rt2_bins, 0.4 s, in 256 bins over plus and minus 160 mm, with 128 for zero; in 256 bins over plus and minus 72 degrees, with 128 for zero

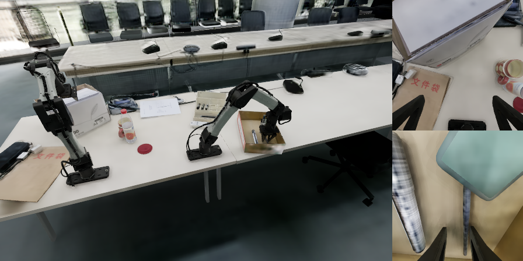R -3 -704 20, -1 4 -100, -22 -98 -3, 32. L 276 361 310, 45 2 -89, 3 -100 -1, 94. Camera -793 -48 849, 75 -20 -63, -26 -96 0

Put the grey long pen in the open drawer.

0 128 128 128 128 128 128 163 128 128 128 128 128 128 0
